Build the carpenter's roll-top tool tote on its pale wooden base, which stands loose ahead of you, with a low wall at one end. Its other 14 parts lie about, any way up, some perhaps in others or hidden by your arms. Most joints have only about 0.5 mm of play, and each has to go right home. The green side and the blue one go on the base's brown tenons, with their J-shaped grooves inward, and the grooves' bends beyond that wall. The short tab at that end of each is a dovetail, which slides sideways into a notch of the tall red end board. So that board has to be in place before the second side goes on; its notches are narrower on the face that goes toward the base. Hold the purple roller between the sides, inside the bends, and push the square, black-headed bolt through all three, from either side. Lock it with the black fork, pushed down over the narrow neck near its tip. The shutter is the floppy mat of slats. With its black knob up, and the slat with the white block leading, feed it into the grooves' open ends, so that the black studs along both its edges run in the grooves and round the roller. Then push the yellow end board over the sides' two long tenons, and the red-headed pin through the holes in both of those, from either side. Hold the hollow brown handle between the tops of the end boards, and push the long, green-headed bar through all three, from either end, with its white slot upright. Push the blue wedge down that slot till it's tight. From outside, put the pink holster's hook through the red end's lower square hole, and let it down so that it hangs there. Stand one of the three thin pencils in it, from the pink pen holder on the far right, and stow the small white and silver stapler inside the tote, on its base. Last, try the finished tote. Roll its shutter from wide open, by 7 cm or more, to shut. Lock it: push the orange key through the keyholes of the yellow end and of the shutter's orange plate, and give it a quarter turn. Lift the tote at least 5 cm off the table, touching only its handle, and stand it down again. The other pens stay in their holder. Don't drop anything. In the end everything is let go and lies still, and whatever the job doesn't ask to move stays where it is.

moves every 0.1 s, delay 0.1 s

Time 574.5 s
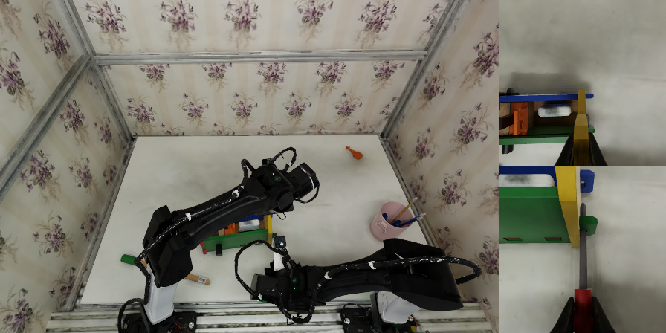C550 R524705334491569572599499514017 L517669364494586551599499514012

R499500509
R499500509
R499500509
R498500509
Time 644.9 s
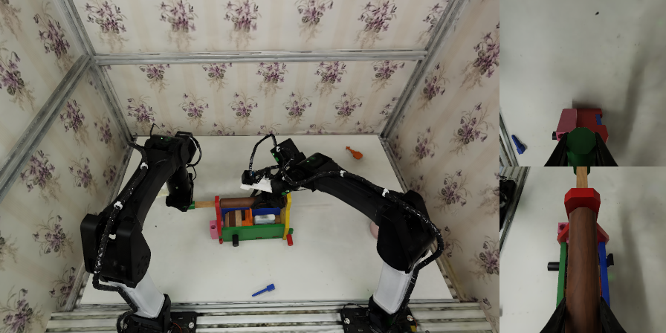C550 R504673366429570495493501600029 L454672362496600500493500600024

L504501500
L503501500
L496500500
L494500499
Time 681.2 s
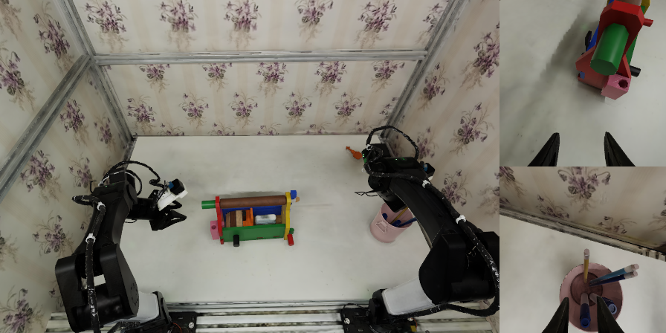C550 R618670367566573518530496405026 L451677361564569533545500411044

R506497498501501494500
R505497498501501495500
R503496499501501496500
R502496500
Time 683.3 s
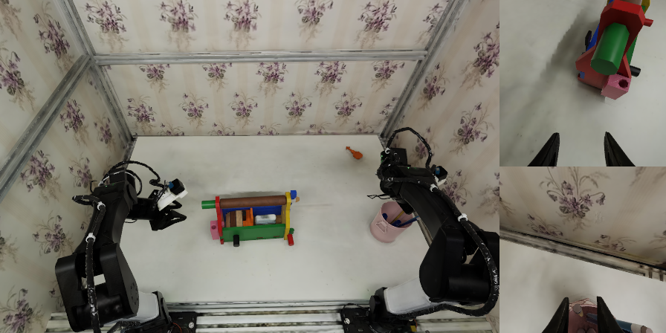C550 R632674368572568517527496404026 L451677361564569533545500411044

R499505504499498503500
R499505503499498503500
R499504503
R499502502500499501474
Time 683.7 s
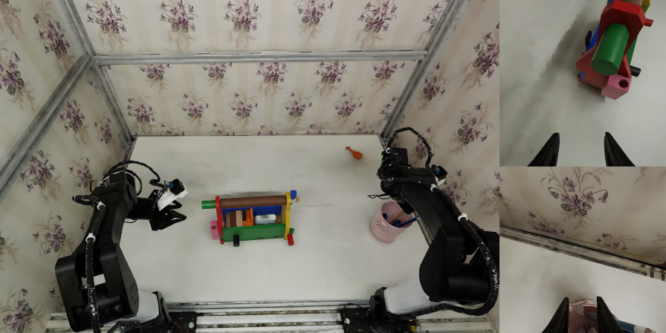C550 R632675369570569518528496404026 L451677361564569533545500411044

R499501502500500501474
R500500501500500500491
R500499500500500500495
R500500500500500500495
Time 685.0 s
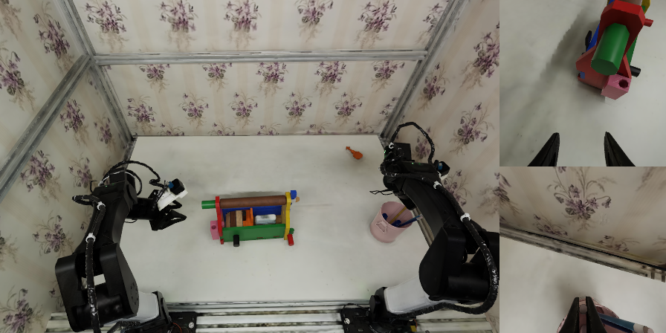C550 R632669371569570519529497404006 L451677361564569533545500411044

R508460499
R508459498
R508461497497500500494
R507462496496500500494
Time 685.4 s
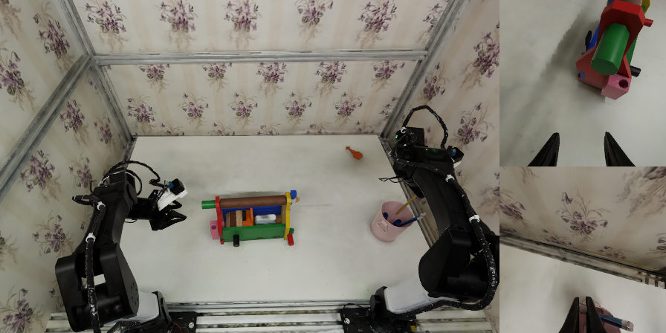C550 R635656373569569520529499404006 L451677361564569533545500411044

R507462496496499500494
R507462496496499500494
R504475494495499500494
R501489493495499500494
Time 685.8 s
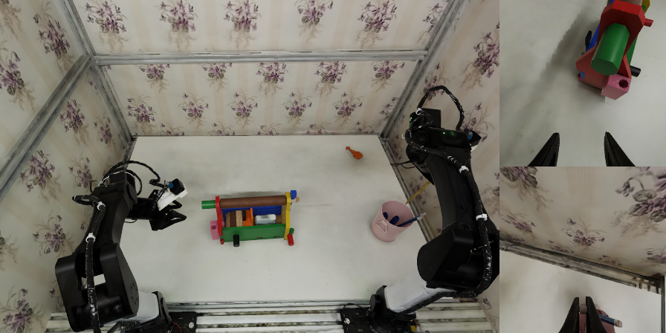C550 R638643374570568521529500404006 L451677361564569533545500411044

R498501492495499501494
R499502494496500501494
R499501496
R500500497
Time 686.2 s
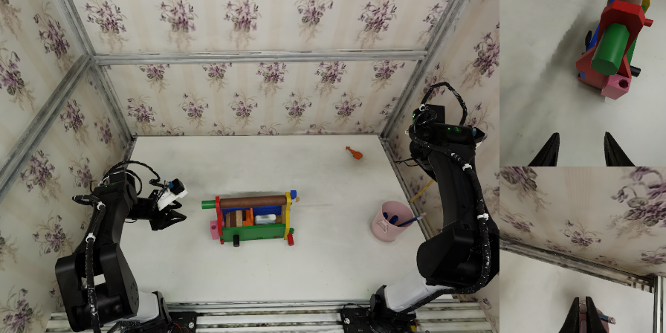C550 R638643373569570518529496404006 L451677361564569533545500411044

R500498498
R500497499
R500497500
R500497500
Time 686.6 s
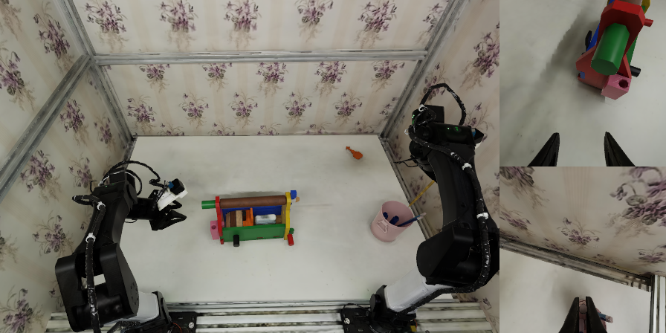C550 R638643372569570517529495405006 L451677361564569533545500411044

hold
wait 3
R500492500501497499494
R501484500502494499494
R493478499503489499494
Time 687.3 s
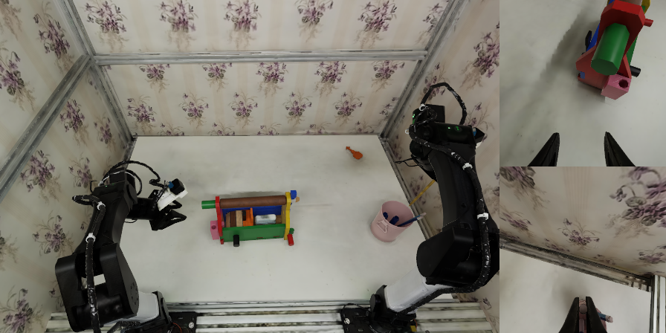C550 R638642372569570518530495405006 L451677361564569533545500411044

R485474498504484499494
R471474497505481499494
R462476497505479498494
R460484499504480499494
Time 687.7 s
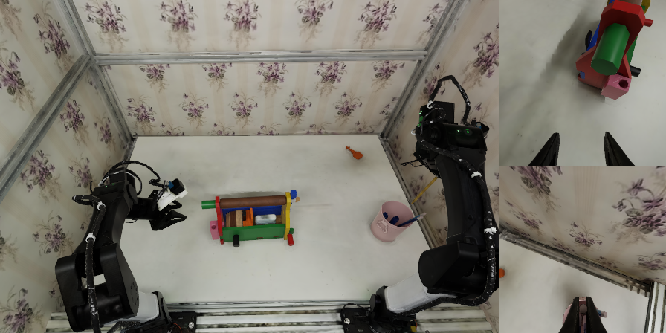C550 R634635371567569529541498409006 L451677361564569533545500411044

R459493499502481499494
R459498498501483499494
R454499498501483499494
R468499498501488500494
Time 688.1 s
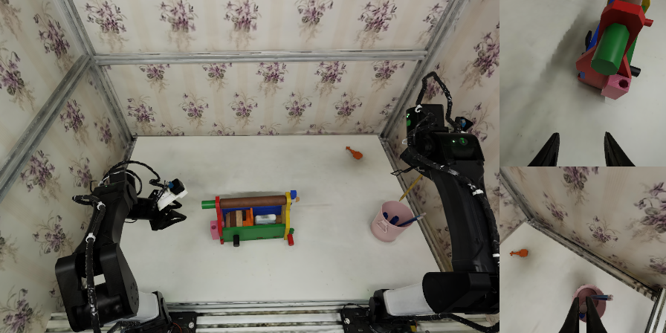C550 R620631370560567544558500419006 L451677361564569533545500411044

R469500495501490500494
R467501493501490499494
R458501492501488499494
R470501493501492499494
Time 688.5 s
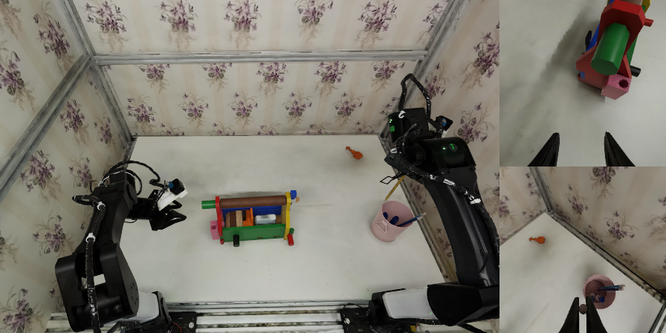C550 R608630370553566553570502429006 L451677361564569533545500411044

R474500492502494498494
R471500492502494498494
R462500491502491498494
R473500492502494498494
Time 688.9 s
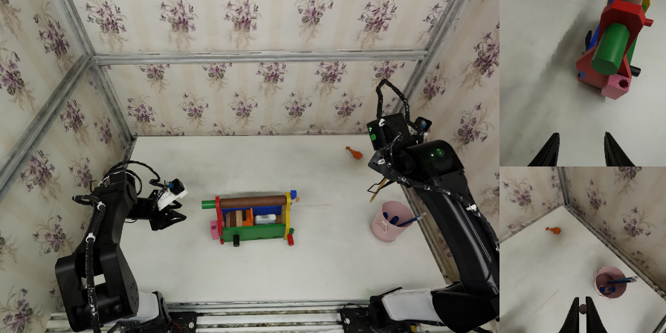C550 R595630369546565560578502438006 L451677361564569533545500411044

R476500492503496498494
R472499493503495498494
R463499493503493498494
R474499495503495498494
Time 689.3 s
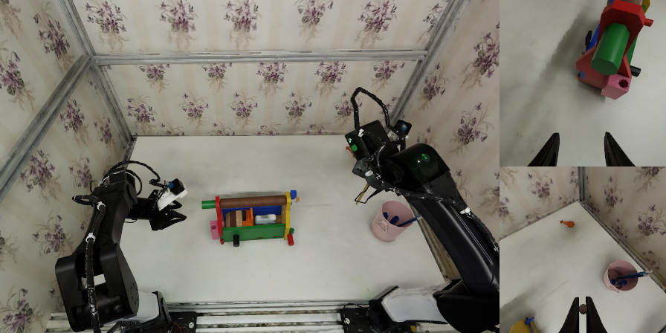C550 R584630366540564565584503446006 L451677361564569533545500411044

R475499497503496498494
R471498497504496498494
R462498496504493498494
R471499498503495498494
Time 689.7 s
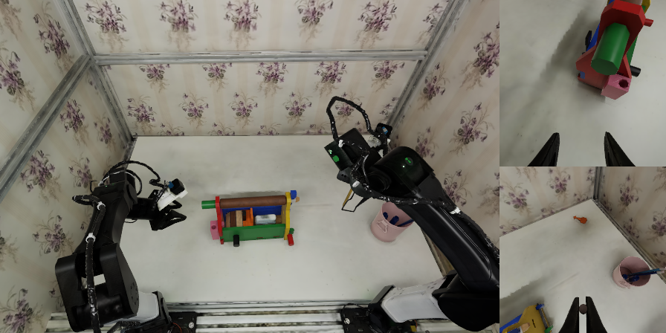C550 R573630365534563570589503455006 L451677361564569533545500411044

R474499498503496499494
R471497497504496499494
R462497496505493498494
R471499497504495498494
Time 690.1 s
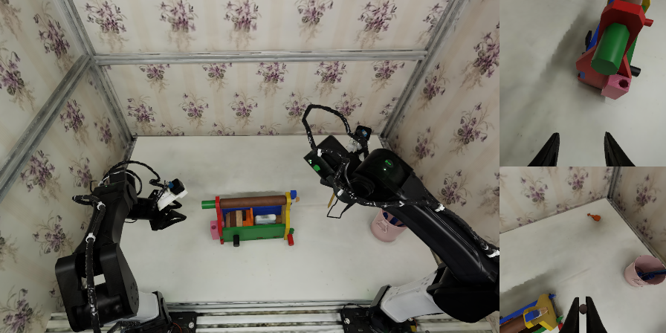C550 R561630364527562573593503463006 L451677361564569533545500411044

R473500498504496498494
R470498499504495499494
R461497498505493499494
R470499498504495499494
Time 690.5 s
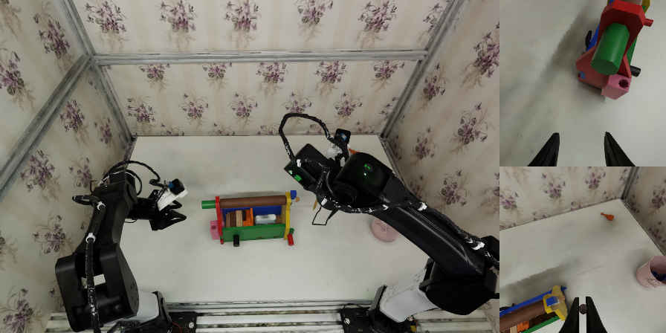C550 R550631362521561576596503471006 L451677361564569533545500411044

R470499499504495499494
R467498500505495500494
R458497499505493500494
R467499499505494500494
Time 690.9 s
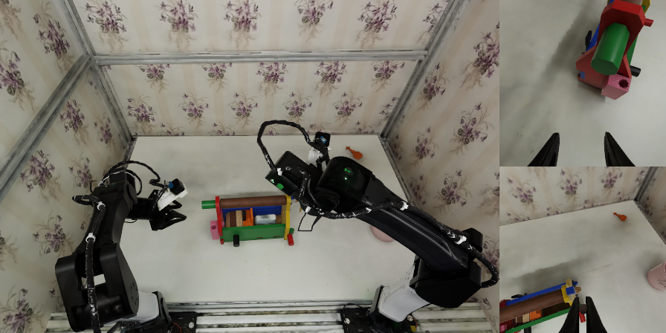C550 R539631361516560578598502479006 L451677361564569533545500411044

R467500500505494500494
R466499500505494500494
R456499500505492499494
R464500500504493499494
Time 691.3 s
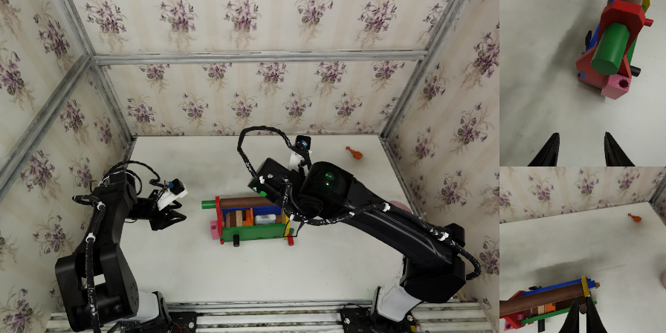C550 R526632360508559581599504487006 L451677361564569533545500411044

R465502500504493498494
R465500499505492498494
R455500498505490499494
R464501499505492499494
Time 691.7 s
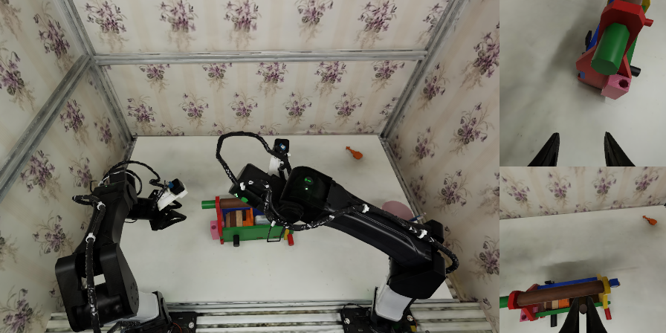C550 R515633359501558582600503496006 L451677361564569533545500411044

R464502500504493499494
R462501499505492499494
R453501498505490499494
R463503498504492499494
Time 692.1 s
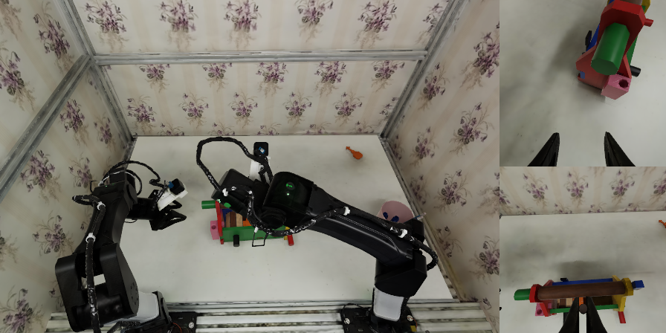C550 R504634358495556583600503504006 L451677361564569533545500411044

R463504498504492499494
R461505499504491499494
R454504497504489500494
R449509496504487500494
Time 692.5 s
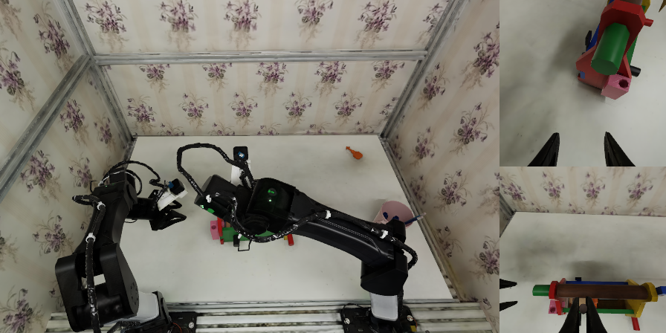C550 R495636358490554583599502511006 L451677361564569533545500411044

R451511496503487499494
R462508497503490500494
R467506497502491501494
R470506496502491501494
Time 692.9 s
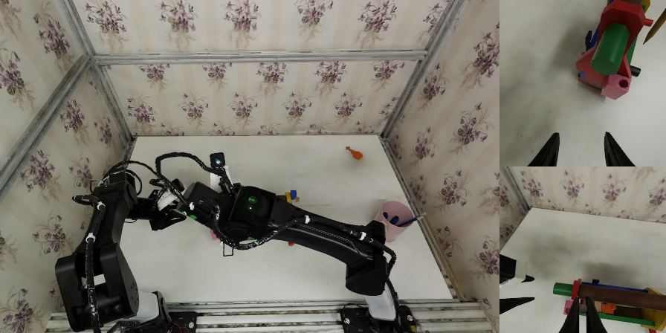C550 R484639357483553583598500520006 L451677361564569533545500411044

R471507496502491501494
R472510496502491501494
R478509496501493501494
R483513497501494500494
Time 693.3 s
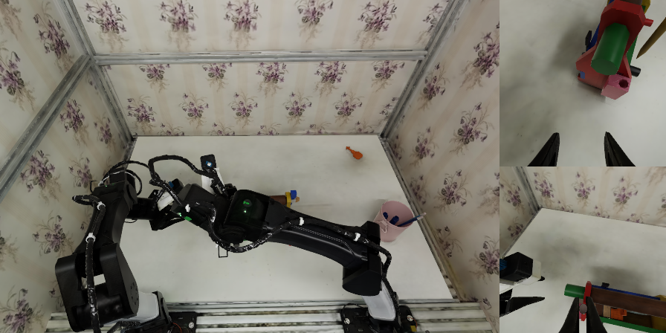C550 R478640357476551583596501527006 L451677361564569533545500411044

R486516497501494500494
R488517497500495499494
R490511496500496501494
R492501497501497504494
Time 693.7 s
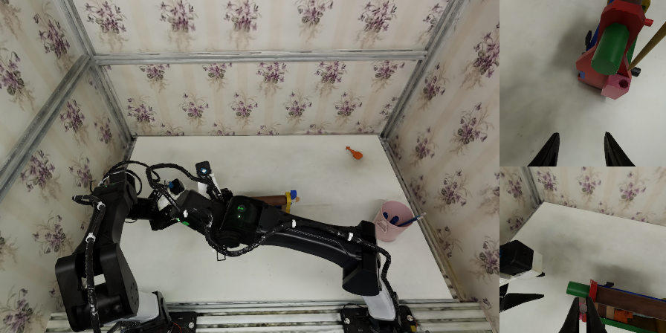C550 R476645357476552582595498530006 L451677361564569533545500411044

R493505497501497503494
R495505496501497502494
R496498496501497503494
R497492496501498504494
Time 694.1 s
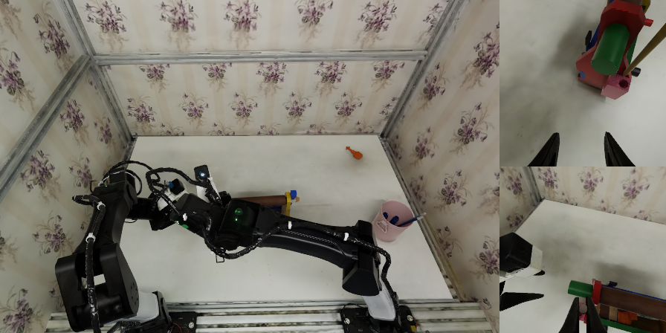C550 R475649357476552582595497530006 L451677361564569533545500411044

R497490496501498504494
R498490496501498504494
R498490496501498504494
R499491496501498503494
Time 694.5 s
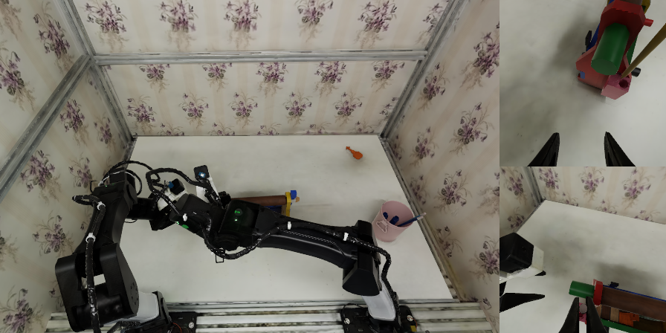C550 R474649357475552582595498531006 L451677361564569533545500411044

R499493496
R499497498
R499502499
R500504500
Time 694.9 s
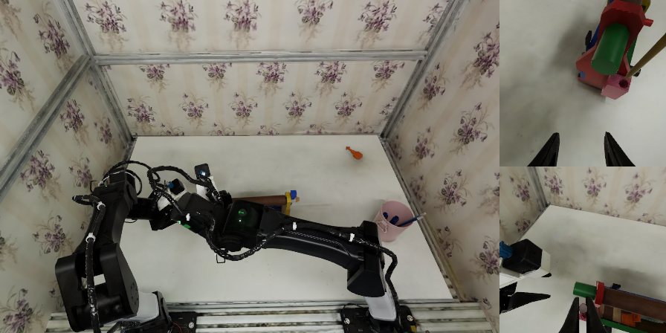C550 R474646356472550582595501532006 L451677361564569533545500411044

R500504500
R500503500
R500502500
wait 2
R499506499
R499510498
R499512498
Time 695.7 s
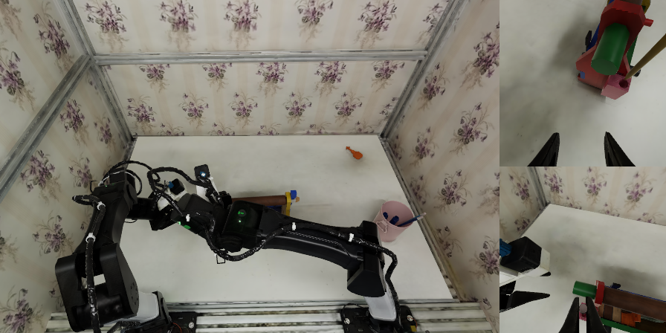C550 R474648356472551582595499532006 L451677361564569533545500411044

R499510499
R499504500500501503494
R499500501501501504494
R499498501501501504494
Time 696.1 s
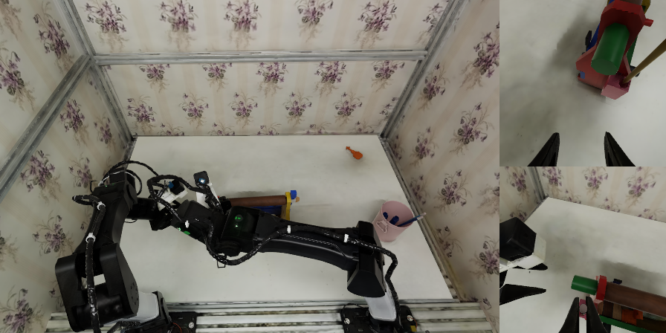C550 R474653355473552581594497533006 L451677361564569533545500411044

R500498500501501504494
R500499500501501504494
R501501500500501503494
R501503501501501503494
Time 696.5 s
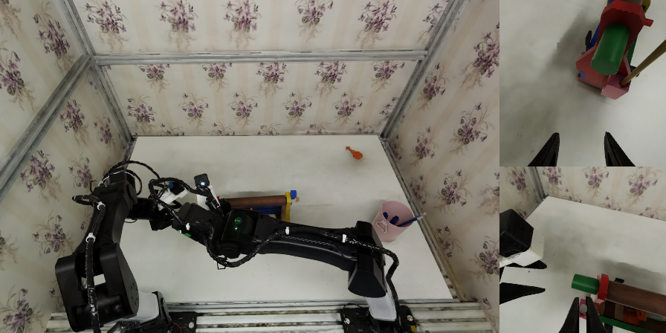C550 R474655355473552581594498533006 L451677361564569533545500411044

R500504501501501504494
R500506501501501504494
R500505501501501504494
R500504501501501504494
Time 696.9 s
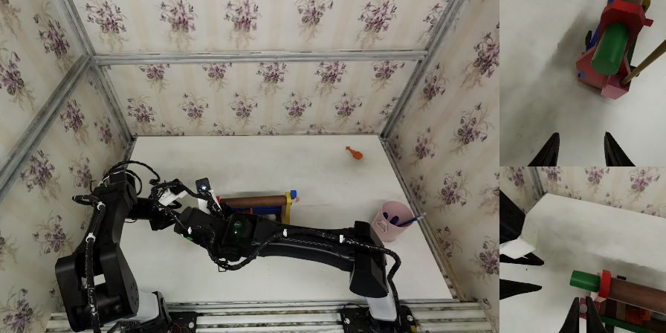C550 R474659355473552581594497533006 L451677361564569533545500411044

R500503501501501504494
R500499501500501504494
R500499501500501504494
R500499501501501503494
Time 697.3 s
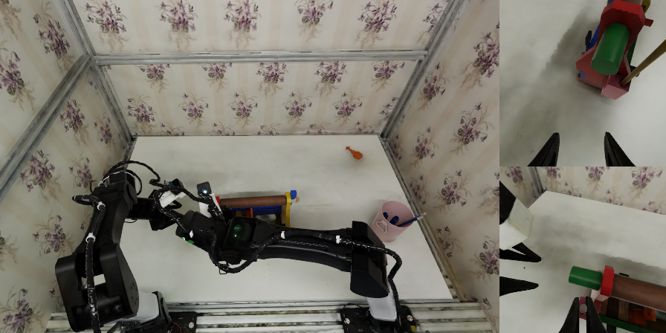C550 R474663355473551581594498533006 L451677361564569533545500411044

R500502501500501503494
R500503501500501503494
R500503501500501503494
R500501501500501503494
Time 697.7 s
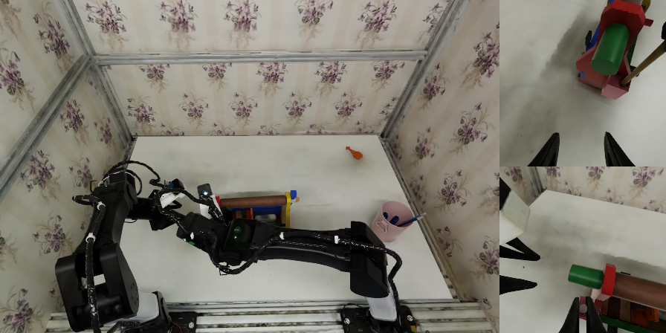C550 R474665355473551581594498533006 L451677361564569533545500411044

R500498501500501503494
R500496501501501503494
R500496501501501503494
R501496501
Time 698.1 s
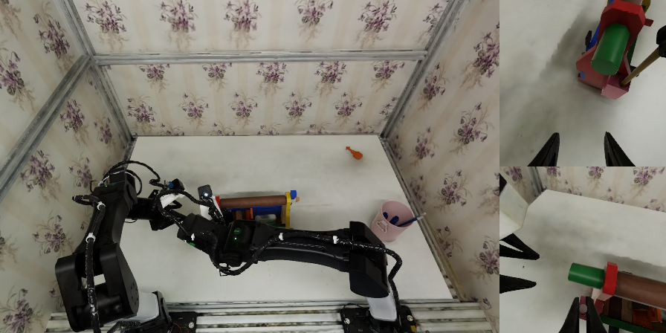C550 R474666355473551581594498533006 L451677361564569533545500411044

R501495501
R501496501
R501498501
hold
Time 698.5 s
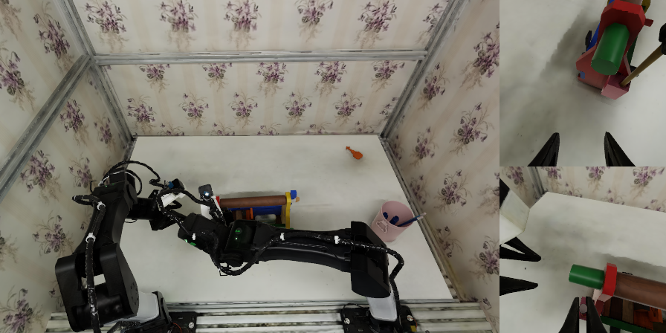C550 R474665355472550582595500533006 L451677361564569533545500411044

hold
hold
R501500501500501500531
R501500501500501500531
R501500501500500500523
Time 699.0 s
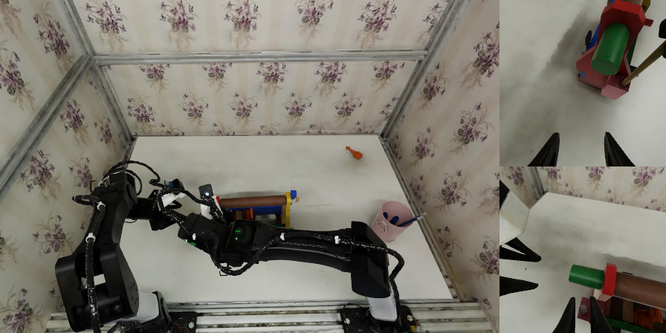C550 R474665355472550582595501532025 L451677361564569533545500411044

hold
hold
hold
hold
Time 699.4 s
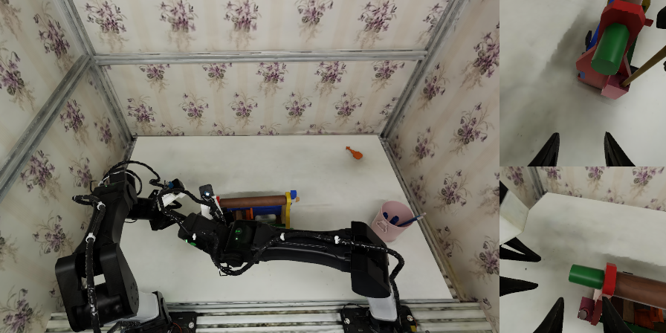C550 R474665355472550582595501532036 L451677361564569533545500411044

hold
R501497495
R502494490
R504492488
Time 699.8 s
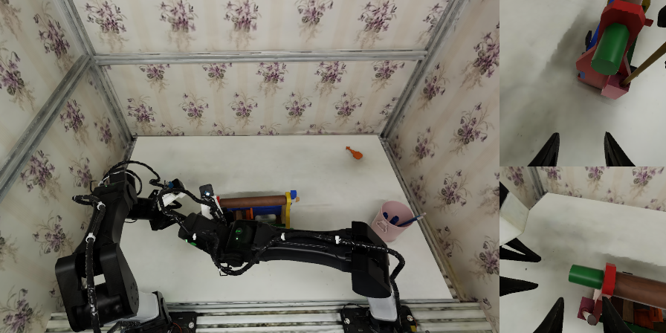C550 R474664355471550582595501532036 L451677361564569533545500411044

R506492485
R507494485
R508495486
R508497487499502497500
